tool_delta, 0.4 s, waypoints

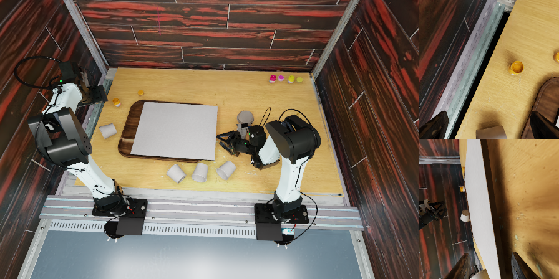R 59 843 488, -83 34 45, 30 94 -16, 45. L -488 734 623, -20 83 52, 93 0 36, 87. Camera 886, 1 86 50, 100 -1 0

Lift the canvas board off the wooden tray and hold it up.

R499506505498501504499 L500501501499501500501
